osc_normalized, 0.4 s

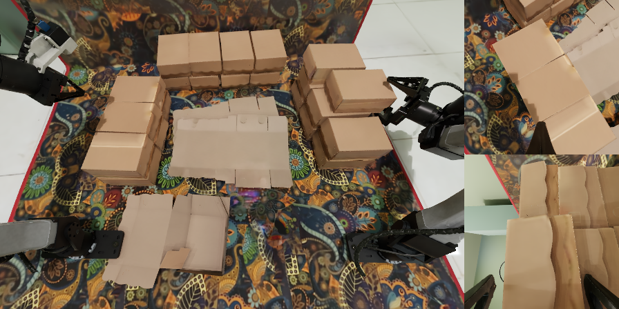R 396 -413 168, 61 80 0, -2 2 -100, 92. L 309 363 258, 47 -28 -84, -50 -87 1, 0. Camera -33 1 617, 45 1 -89, 1 -100 -1

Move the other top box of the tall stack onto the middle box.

[0.005, -0.131, 0.123, -0.007, -0.007, -0.080, -1.00, 0.000, 0.000, 0.000, 0.000, 0.000, 0.000, 1.00]
